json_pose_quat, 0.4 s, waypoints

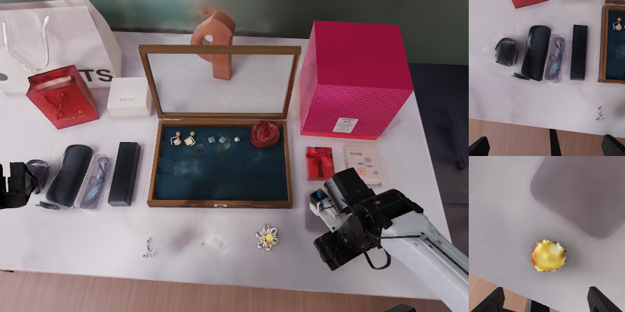R 180 -251 64, 1 1 -100, 42 -91 -1, 73. L 272 352 300, 46 0 -89, 0 -100 0, 95. Camera 24 -13 807, 48 -3 -88, -7 -100 0
{"right": {"position": [0.180, -0.251, 0.064], "rotation": [0.005, -0.977, -0.215, -0.004], "gripper": 0.073}, "left": {"position": [0.272, 0.352, 0.300], "rotation": [0.002, -0.972, 0.000, -0.236], "gripper": 0.095}}

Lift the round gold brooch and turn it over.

{"right": {"position": [0.185, -0.250, 0.011], "rotation": [0.005, -0.977, -0.214, -0.007], "gripper": 0.071}}
